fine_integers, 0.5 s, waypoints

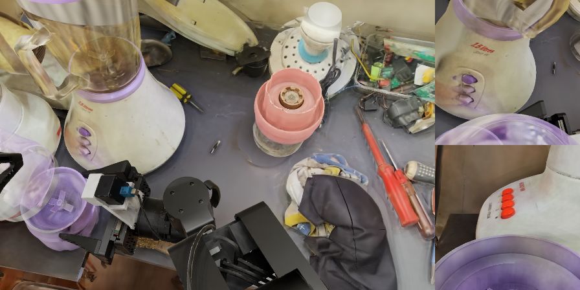R 290 226 82, 5 100 -4, 100 -5 -1, 93. L 280 276 256, 73 -35 -59, -21 -93 29, 79. Camera 123 -1 666, 45 6 -89, 14 -99 0
28959,22581,8151,-12804,-12123,-12168,9326,27958,27593,25562,25212,-1023,11740,7950

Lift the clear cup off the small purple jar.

28819,17072,9936,-12981,-11955,-12560,8890,27875,23766,27857,22409,2172,10238,7403
